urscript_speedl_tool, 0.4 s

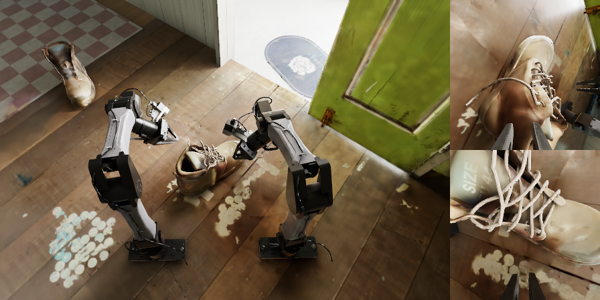R 20 839 469, -61 79 -4, 39 34 86, 13. L -207 803 519, 65 75 10, 76 -64 -10, 22. Camera 1008, -2 86 51, 100 3 0

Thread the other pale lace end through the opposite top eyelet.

speedl(in_tool([-0.005, 0.003, 0.006, 0.02, 0.01, 0.00]), a=5) # right
rq_move(222) # right
speedl(in_tool([0.006, 0.011, 0.020, 0.00, 0.00, 0.03]), a=5) # left
rq_move(194) # left
